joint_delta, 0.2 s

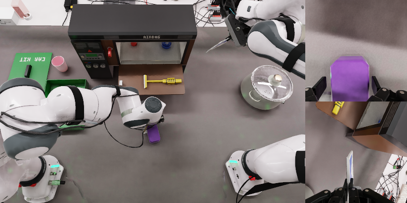R joints 23 -21 -7 -130 -3 130 -99, 516 -381 416, 36 11 -93, 81 45 37, 6. L joints -65 32 -3 -116 10 148 -88, 229 -27 28, 5 1 -100, 21 -98 0, 83. Camera -57 0 1049, 39 -4 -92, -3 -100 3

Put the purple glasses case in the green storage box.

R500500500500500500500494 L489518510508513511487501
